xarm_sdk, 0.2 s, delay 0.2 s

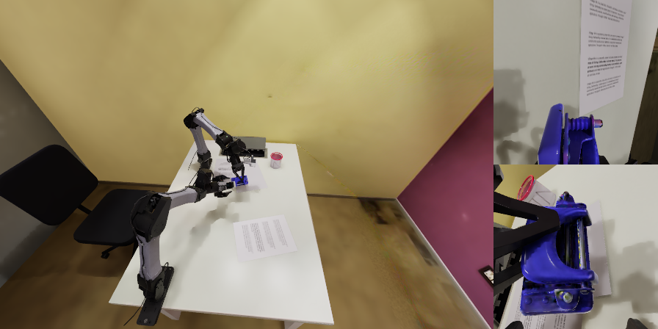R 232 110 147, 64 62 -46, 20 -71 -68, 71. L 299 150 162, 37 -61 -70, 20 -68 71, 33. Camera 384 -560 898, -6 75 -66, 100 8 0
right.set_servo_cartesian([231.5, 109.7, 146.8, -124.2, -35.2, -24.5])
right.set_gripper_position(660)
left.set_servo_cartesian([299.4, 150.3, 162.0, 134.6, -7.7, 23.7])
left.set_gripper_position(307)

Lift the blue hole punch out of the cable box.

right.set_servo_cartesian([241.8, 129.0, 146.2, -123.0, -34.3, -23.7])
right.set_gripper_position(650)
left.set_servo_cartesian([298.9, 151.1, 160.8, 134.9, -7.7, 23.7])
left.set_gripper_position(138)
